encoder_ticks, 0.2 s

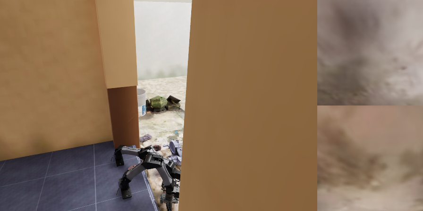R joints -30 133 68 -28 -12 76, 316 -315 14, 6 23 -97, -96 29 1, 92. L joints -43 170 146 -63 13 -101, 365 -216 15, -13 -19 -97, 84 -55 -1, 91. Camera -87 -1275 1357, 29 86 -42, 95 -32 0
1703,3559,2820,1731,1908,2914,92,1554,3981,3705,1333,2199,899,91

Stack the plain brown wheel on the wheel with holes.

1713,3555,2818,1731,1908,2922,92,1548,3983,3719,1321,2198,893,92
